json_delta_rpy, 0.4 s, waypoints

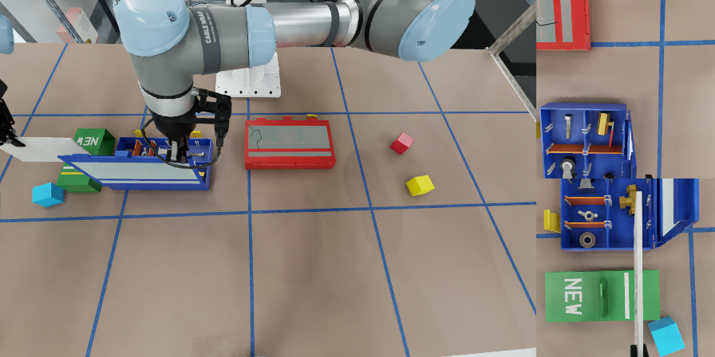R 463 -558 218, 0 0 -100, 100 -3 0, 5. L 520 -153 243, -1 -17 -98, 100 -4 0, 30. Camera 803 7 704, -41 7 -91, 5 100 5

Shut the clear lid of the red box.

{"right": {"position": {"x": -0.1, "y": 0.2, "z": -0.1}, "grip": 0.00}, "left": {"position": {"x": -0.7, "y": -5.9, "z": -28.2}, "rotation": {"roll": -0.1, "pitch": 0.0, "yaw": 0.0}}}
